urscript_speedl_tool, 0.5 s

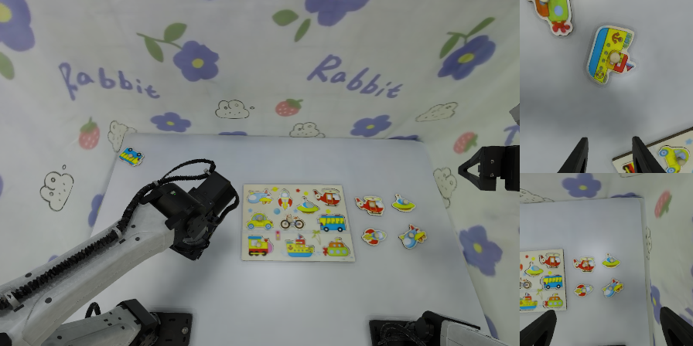R 412 375 209, 2 88 47, 100 0 -5, 94. L -150 593 145, -14 99 10, 44 -3 90, 40. Camera 678, 0 88 48, 100 0 0

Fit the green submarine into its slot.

speedl(in_tool([0.000, 0.000, 0.000, 0.00, 0.00, 0.00]), a=5) # right
rq_move(1) # right
speedl(in_tool([0.116, -0.050, 0.039, 0.14, 0.16, -0.42]), a=5) # left
rq_move(145) # left
